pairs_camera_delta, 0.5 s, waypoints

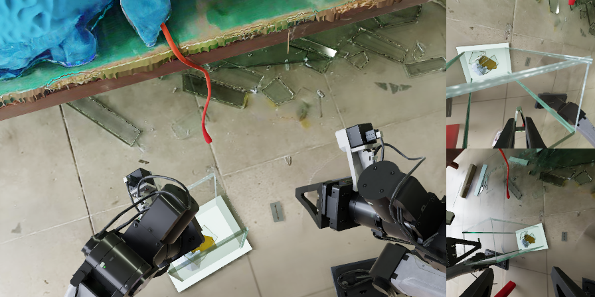R 145 63 934, -60 -18 78, 80 -11 59, 63. L -56 131 996, 33 -5 94, 81 -50 -31, 13. Camera 1321, 0 -25 -97

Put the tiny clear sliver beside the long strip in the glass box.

R: position x=+0 y=+0 z=+0 grip=-1 | L: position x=+7 y=+2 z=+15 rotation rx=-3.1 ry=-1.4 rz=-0.7 grip=-4
